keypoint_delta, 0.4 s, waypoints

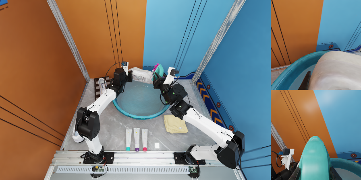R 134 451 499, -28 -18 94, 86 39 33, 44. L -45 569 651, 34 22 91, 94 -12 -33, 15. Camera 882, 0 77 64, 100 0 0

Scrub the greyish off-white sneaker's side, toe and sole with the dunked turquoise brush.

R509496494511502503493496496 L497499502482498507510494496
